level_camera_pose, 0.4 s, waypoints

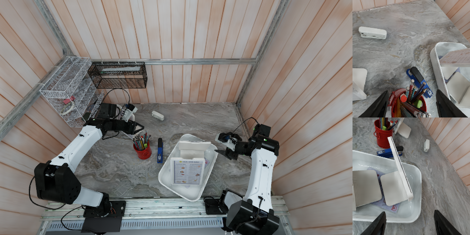R 202 629 347, -65 58 49, 39 -29 87, 66. L -214 660 478, 64 64 42, 72 -34 -60, 65. Camera 883, -1 77 63, 100 1 0
R550657337435558549539471587066 L446665370564564542572466440065

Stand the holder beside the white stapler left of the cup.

L418690383547569555578496438066
